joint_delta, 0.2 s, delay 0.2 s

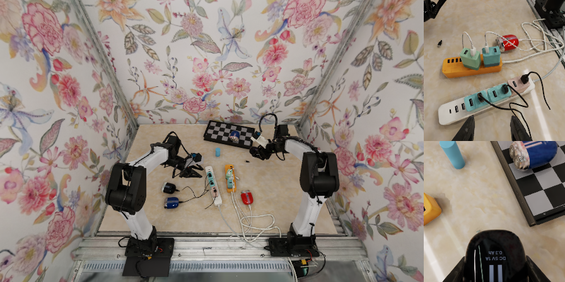R joints 0 114 80 -31 -33 -46, 455 -208 90, 36 55 -76, 81 -58 -4, 57. L joints -12 102 69 -50 55 80, 294 97 139, -11 -82 -57, -99 12 2, 38. Camera -137 34 890, 64 1 -77, 0 -100 -1

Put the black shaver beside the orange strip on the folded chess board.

R567627723534785902489 L708303254464454680524
